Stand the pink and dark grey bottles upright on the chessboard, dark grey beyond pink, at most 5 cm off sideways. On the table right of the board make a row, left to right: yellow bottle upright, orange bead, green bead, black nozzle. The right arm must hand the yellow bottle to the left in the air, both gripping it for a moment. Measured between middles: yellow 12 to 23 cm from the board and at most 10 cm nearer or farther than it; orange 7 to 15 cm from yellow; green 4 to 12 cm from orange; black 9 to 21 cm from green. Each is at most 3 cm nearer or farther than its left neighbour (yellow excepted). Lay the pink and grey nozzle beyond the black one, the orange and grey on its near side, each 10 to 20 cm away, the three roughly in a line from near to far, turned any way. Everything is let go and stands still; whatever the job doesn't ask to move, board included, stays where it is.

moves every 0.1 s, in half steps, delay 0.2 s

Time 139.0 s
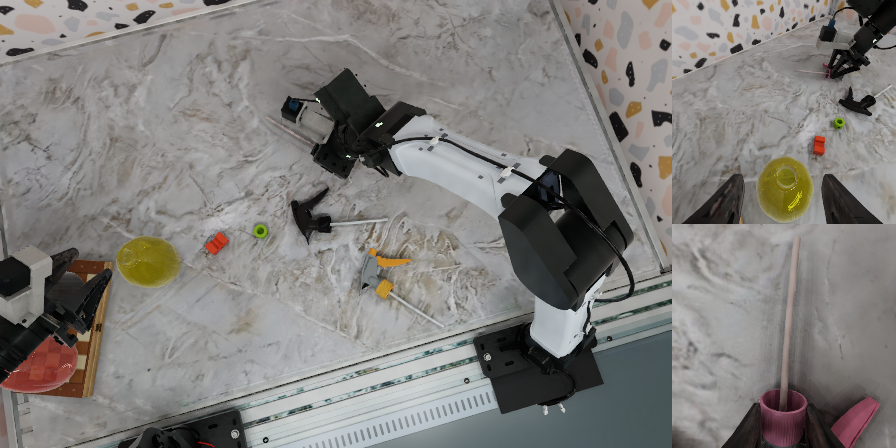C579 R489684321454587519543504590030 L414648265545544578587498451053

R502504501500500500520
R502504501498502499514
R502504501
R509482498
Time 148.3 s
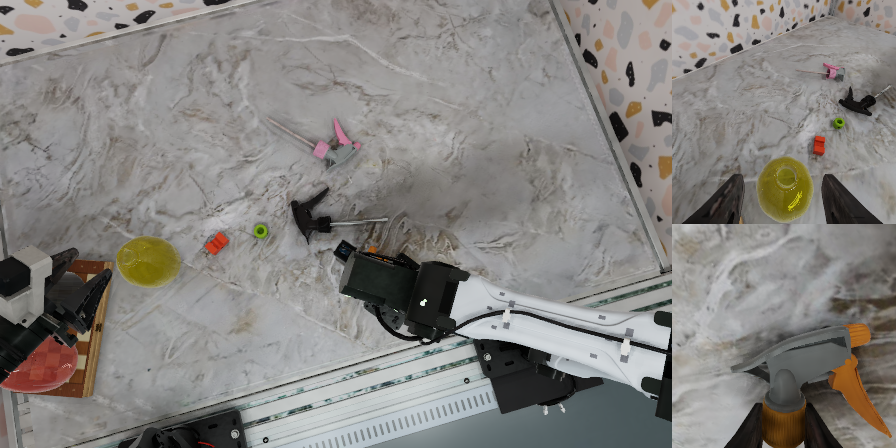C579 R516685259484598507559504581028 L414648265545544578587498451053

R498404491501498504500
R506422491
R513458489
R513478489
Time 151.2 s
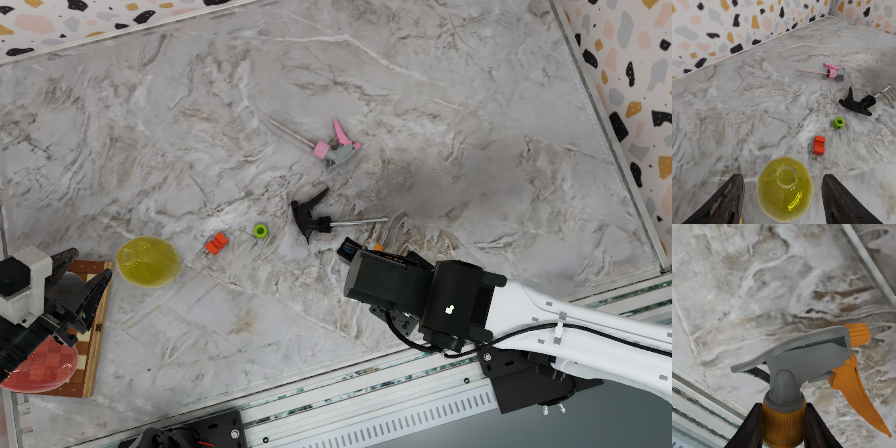C579 R517670258483598507558504581028 L414648265545544578587498451053

R417526494
R421526495
R432534498
R446538502
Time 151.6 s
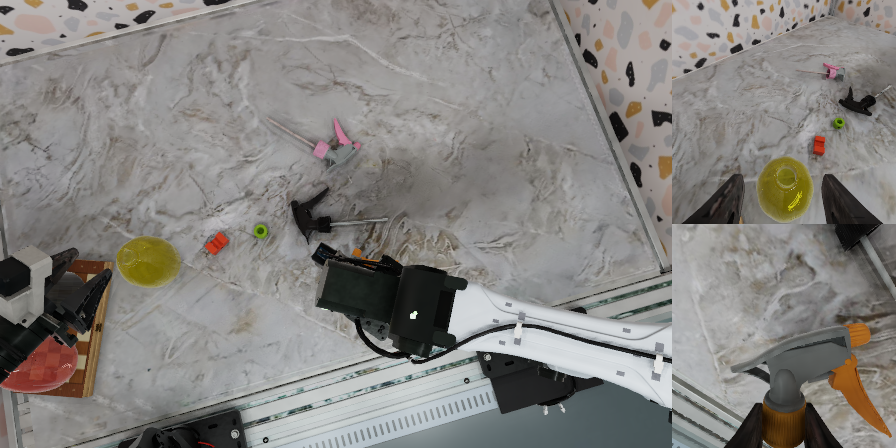C579 R507671256484598506557504582028 L414648265545544578587498451053

R464538505
R476540506
R482538506
R486540505
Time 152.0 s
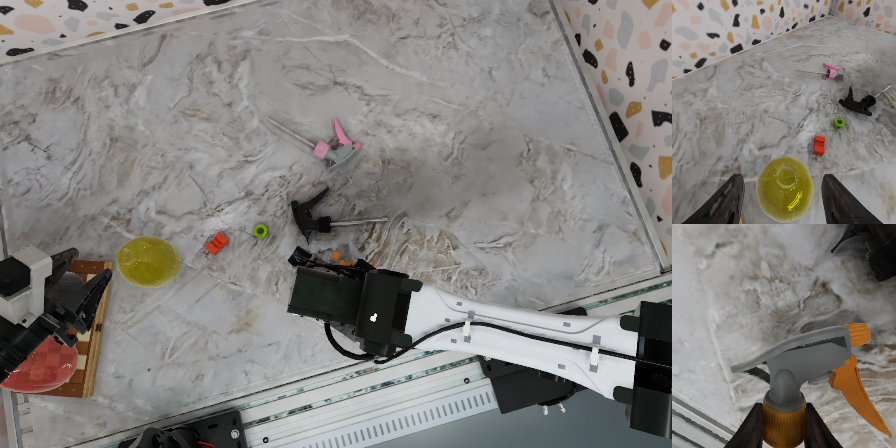C579 R500675256484598506558504582028 L414648265545544578587498451053

R493544504
R501542502
R508542502500500494500
R510542501500502494500
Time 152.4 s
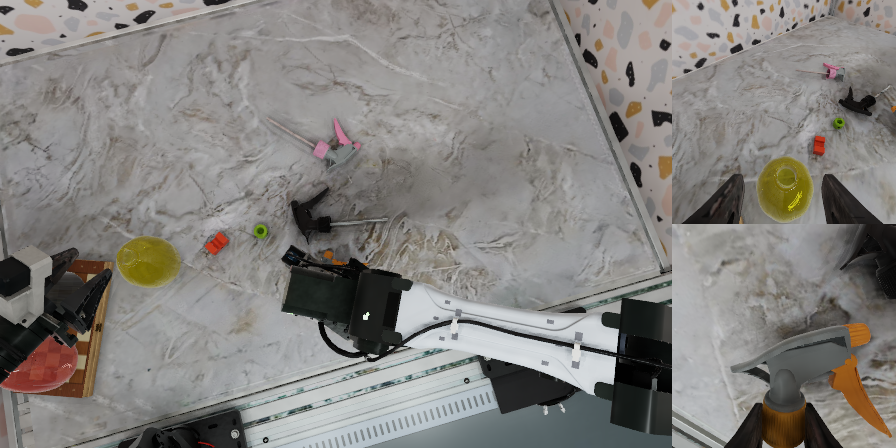C579 R497678256481598507558505581028 L414648265545544578587498451053

R510544501500502494500
R510548501500500492500
R510544501500500492500
R510538501500500494500
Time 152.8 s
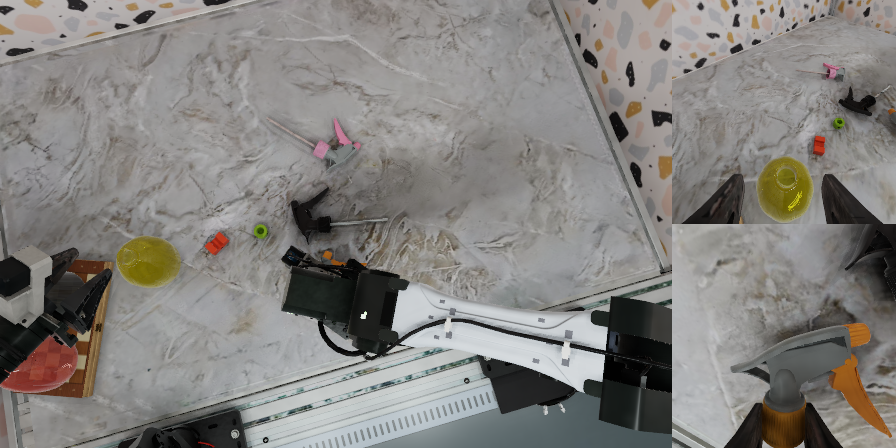C579 R497680257481598507558505581028 L414648265545544578587498451053

R512532501500500494500
R512528501500500494500
R512526501500500494500
R512526501500500494500
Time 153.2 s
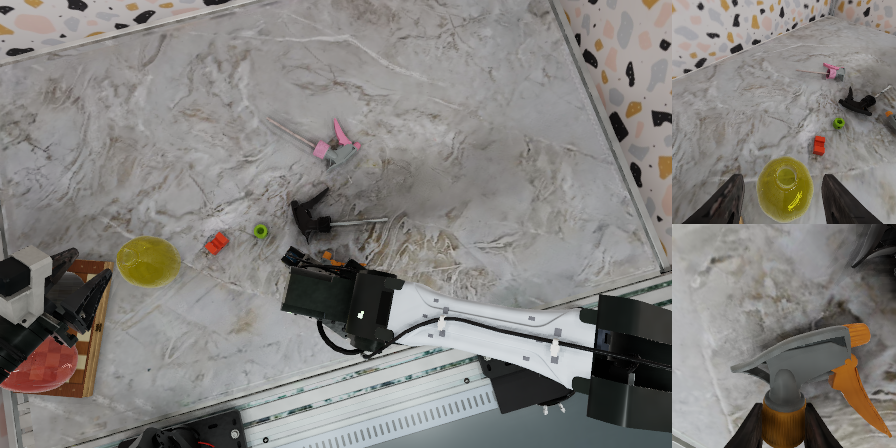C579 R496682257481598507558505581028 L414648265545544578587498451053

R512526501500500494500
R513528499500500494500
R513526499500500494500
R512524501500500494500
R510520501
R510518501
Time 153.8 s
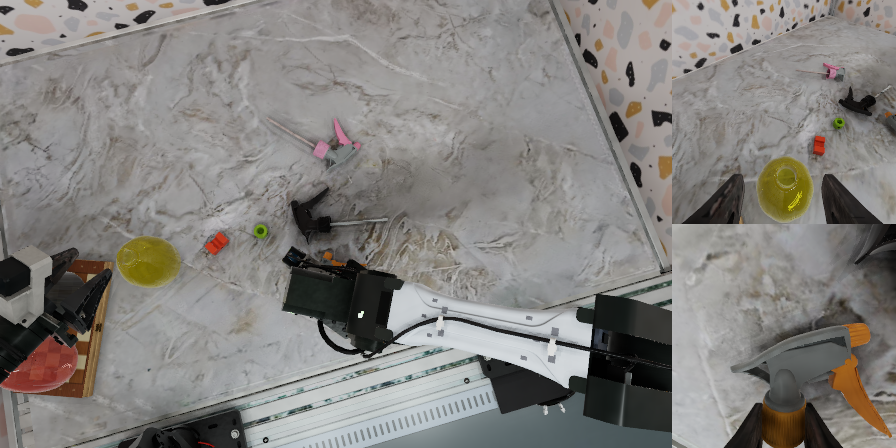C579 R497683257481598507558505581028 L414648265545544578587498451053

R510518501500500494500
R510518501500500494500
R510518501500500494500
R510518501500500494500
R510518501500500494500
R510516501
R508510502
R504504501
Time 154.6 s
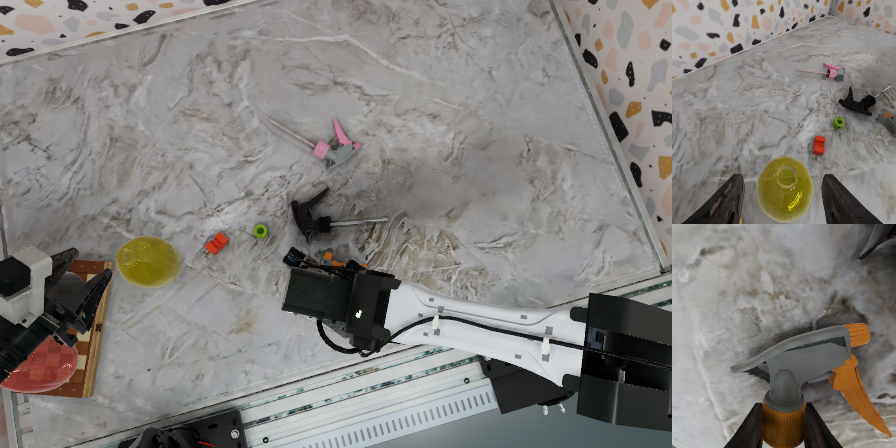C579 R497684257483598507558505581028 L414648265545544578587498451053

hold
hold
R501504502500500500520
R501508502500500500520
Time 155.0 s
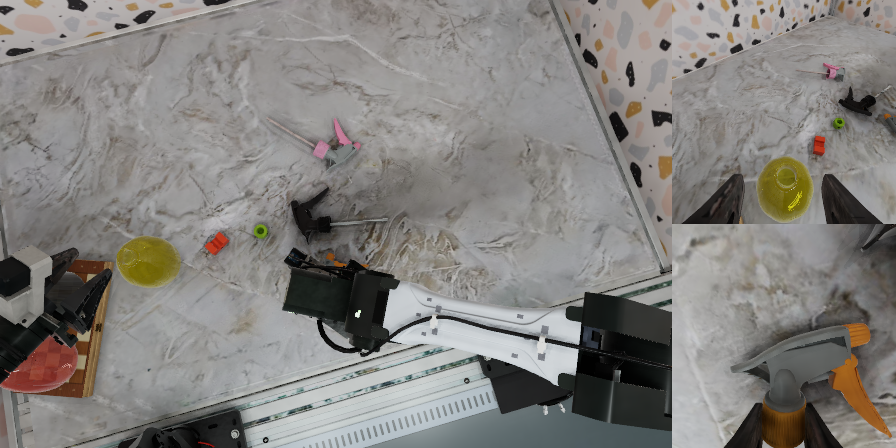C579 R498685256484598507558504581028 L414648265545544578587498451053

R501508502500500500513
R502506501
R504482499
R506458500
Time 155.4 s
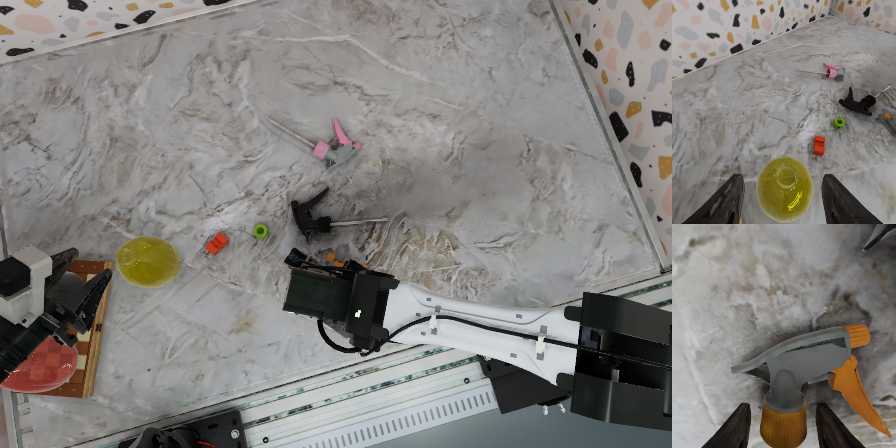C579 R497685256483598507558504581047 L414648265545544578587498451053

R509414496
R505370495
R503348495502500507500
R511350490
